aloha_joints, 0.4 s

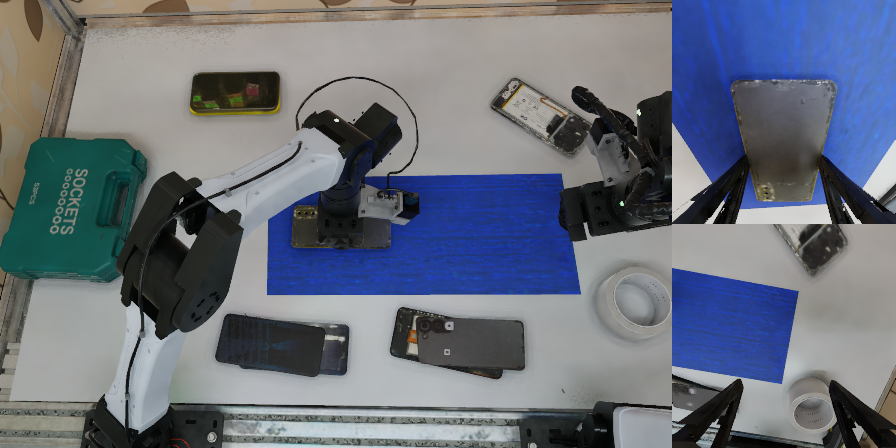R joints -3 84 62 -54 -3 -13, 300 -314 120, 24 4 -97, 18 -98 0, 92. L joints -40 129 99 -62 0 51, 324 44 18, -3 3 -100, -100 1 3, 74. Camera -1 -5 847, 36 7 -93, 2 -100 -6
[-0.690, 2.254, 1.720, -1.079, 0.000, 0.894, 0.78, -0.054, 1.464, 1.086, -0.951, -0.051, -0.226, 0.97]

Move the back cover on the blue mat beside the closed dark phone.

[-0.464, 2.214, 1.791, -1.158, -0.003, 1.139, 0.74, -0.054, 1.464, 1.086, -0.951, -0.051, -0.226, 0.98]
